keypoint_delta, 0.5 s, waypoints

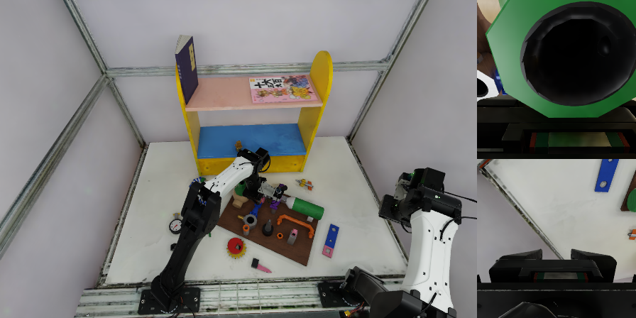R 477 657 321, 23 91 36, -89 4 46, 40. L 71 809 465, 24 96 -12, 44 0 90, 32. Camera 877, -1 76 65, 100 2 0

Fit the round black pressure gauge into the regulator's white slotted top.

R500500500504500498496501502 L478434506511502539487500463
